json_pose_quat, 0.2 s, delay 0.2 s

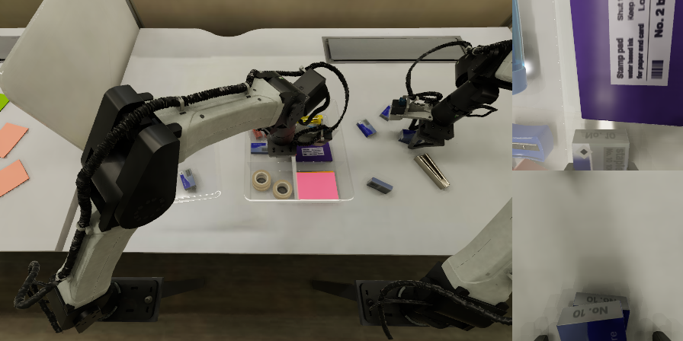R 401 -426 18, 2 12 -99, 95 -31 -2, 62. L 364 -60 26, 22 -10 -97, -97 -1 -22, 28. Camera 51 1 548, 42 1 -91, 1 -100 -1
{"right": {"position": [0.401, -0.426, 0.018], "rotation": [0.043, -0.809, -0.584, -0.044], "gripper": 0.062}, "left": {"position": [0.364, -0.060, 0.026], "rotation": [0.045, -0.703, 0.701, -0.113], "gripper": 0.028}}

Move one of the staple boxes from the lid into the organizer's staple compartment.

{"right": {"position": [0.402, -0.426, 0.018], "rotation": [0.042, -0.809, -0.584, -0.044]}, "left": {"position": [0.363, -0.059, 0.025], "rotation": [0.038, -0.704, 0.700, -0.113], "gripper": 0.014}}
